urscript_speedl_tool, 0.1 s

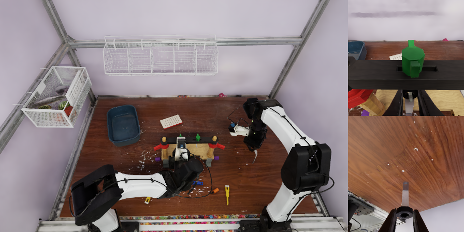R 350 747 427, 13 99 -10, 58 0 81, 21. L 26 723 411, -2 25 97, 100 0 2, 22. Camera 886, 0 78 63, 100 0 0

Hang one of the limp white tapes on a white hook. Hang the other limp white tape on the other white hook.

speedl(in_tool([0.000, 0.000, 0.000, 0.00, 0.00, 0.00]), a=5) # right
rq_move(233) # right
speedl(in_tool([0.000, 0.000, 0.000, 0.01, 0.04, 0.03]), a=5) # left
rq_move(163) # left
